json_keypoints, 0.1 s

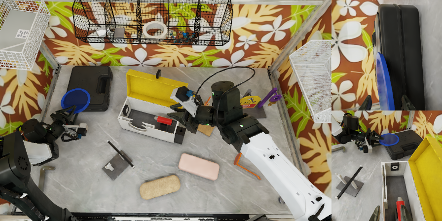R 350 -28 271, 31 85 -43, 94 -35 -1, 26. L 456 391 62, 89 -40 -21, -19 7 -98, 35. Camera 66 -2 834, 46 -1 -89, 1 -100 1
{"right": {"points": [313.0, -129.8, 322.0, 328.8, -19.8, 271.2, 371.8, -35.8, 270.8]}, "left": {"points": [348.7, 439.1, 86.5, 450.5, 392.9, 35.0, 461.1, 388.9, 88.7]}}

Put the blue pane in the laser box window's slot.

{"right": {"points": [312.9, -129.9, 322.1, 328.8, -19.9, 271.3, 371.5, -35.8, 270.8]}, "left": {"points": [349.3, 439.9, 89.8, 451.9, 393.5, 41.8, 461.0, 390.1, 88.3]}}
